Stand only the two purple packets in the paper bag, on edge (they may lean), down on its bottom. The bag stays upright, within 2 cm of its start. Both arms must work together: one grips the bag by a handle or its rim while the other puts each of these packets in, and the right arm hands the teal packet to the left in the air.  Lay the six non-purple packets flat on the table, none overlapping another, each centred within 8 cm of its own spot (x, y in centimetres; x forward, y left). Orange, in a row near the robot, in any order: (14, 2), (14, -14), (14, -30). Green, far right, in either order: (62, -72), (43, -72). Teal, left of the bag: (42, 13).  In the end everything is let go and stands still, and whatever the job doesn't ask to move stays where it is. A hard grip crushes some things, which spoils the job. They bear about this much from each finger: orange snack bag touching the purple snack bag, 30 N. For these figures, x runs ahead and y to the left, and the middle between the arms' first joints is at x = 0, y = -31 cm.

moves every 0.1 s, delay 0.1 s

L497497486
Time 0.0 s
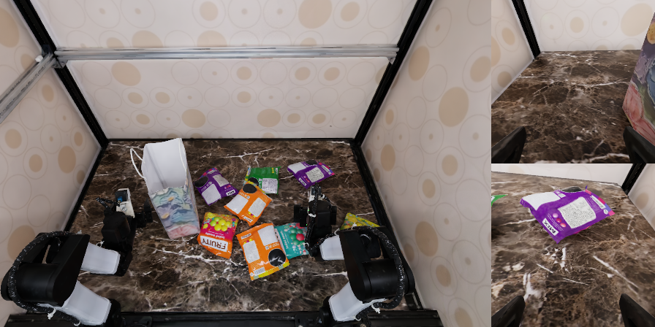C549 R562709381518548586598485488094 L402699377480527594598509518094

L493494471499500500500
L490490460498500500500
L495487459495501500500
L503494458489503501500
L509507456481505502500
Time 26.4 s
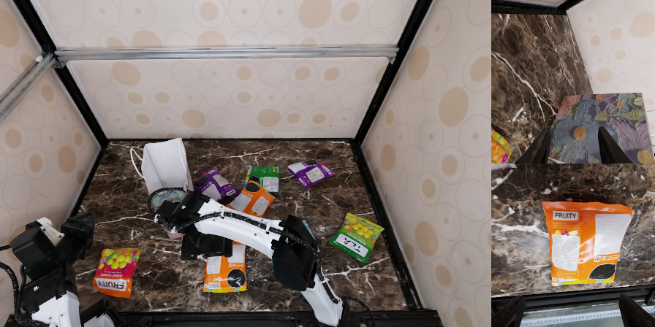C549 R477694327512599500599488503093 L392671345497541591533415540045

R500495499
R500496500
hold
hold
hold
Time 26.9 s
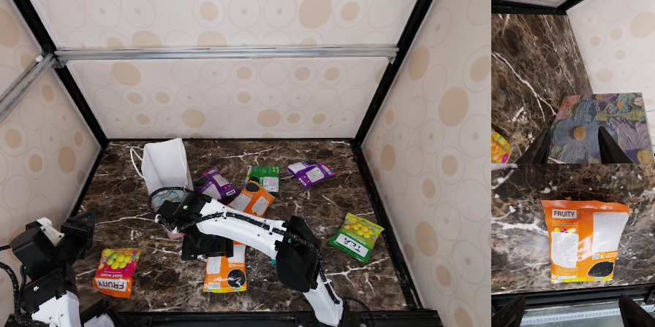C549 R477692327511599500599489503093 L392671345497541591533415540045

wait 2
R508501513503505500500
R516500526506510501500
R518499532508512501500
R519496541511514503500
R519496544513515504500
R517498540512514503500
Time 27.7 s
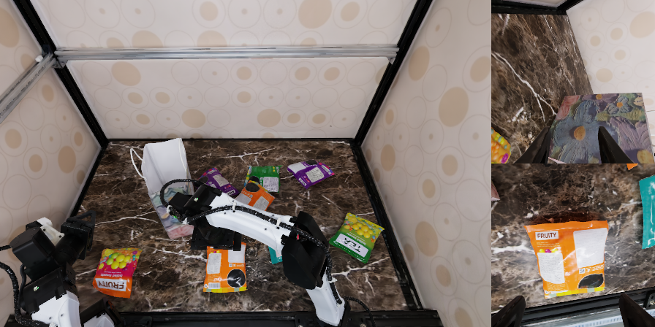C549 R484693335512599505599488491093 L392671345497541591533415540045

R517499542512514503500
R516499544513515504500
R516500542512514503500
R517499544512515504500
R517499546513515504500
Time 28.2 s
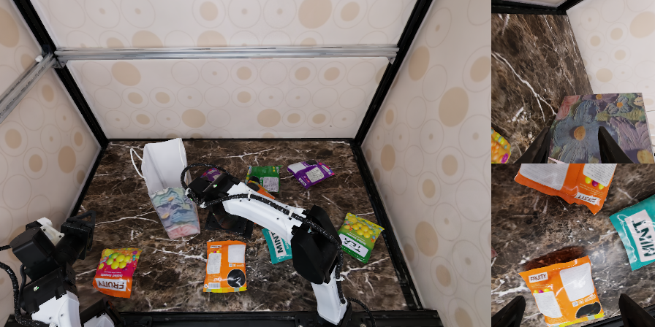C549 R493693349513598515596492472093 L392671345497541591533415540045

R517499544513514504500
R517499546513514504500
R516498546514514505500
R515498544513513505500
R511498534511510504500
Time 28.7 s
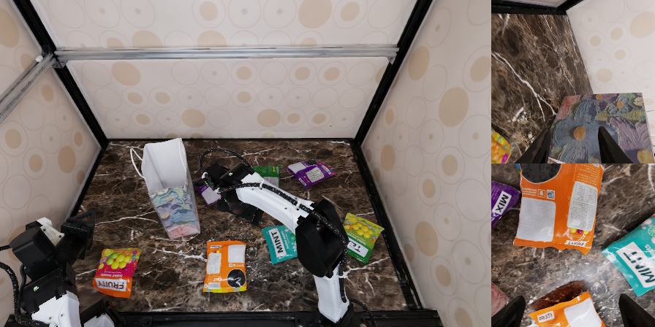C549 R501694363514596523589498454093 L392671345497541591533415540045

R508497530510508504500
R506497527509507503500
R506497526509507503500
R507497525508507503500
R506498523507506503500
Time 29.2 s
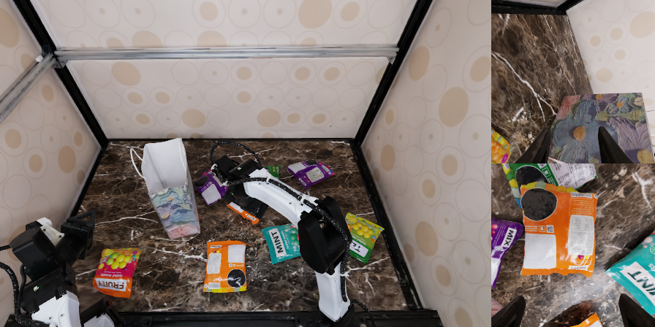C549 R505694371514595529584504446093 L392671345497541591533415540045

R505499520506505502500
R504499519506504502500
R504500518506504502500
R504500519506504502500
R504500517505504501500
